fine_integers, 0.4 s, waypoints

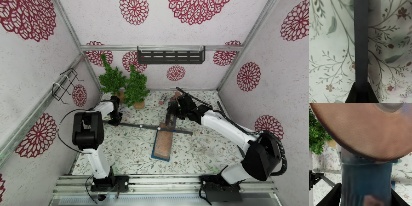R 374 -61 182, 55 37 -75, -14 -85 -51, 67. L 367 335 36, 3 10 -99, 97 -24 1, 14. Camera -56 59 795, 63 0 -77, -1 -100 0
37367,-6052,18239,-25317,3874,-7199,6694,36713,33546,3595,-24211,-19042,-1325,1402

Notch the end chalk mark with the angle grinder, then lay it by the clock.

45572,-9191,16420,-28746,2145,-8133,2682,36723,33543,3602,-24201,-19069,-1337,0
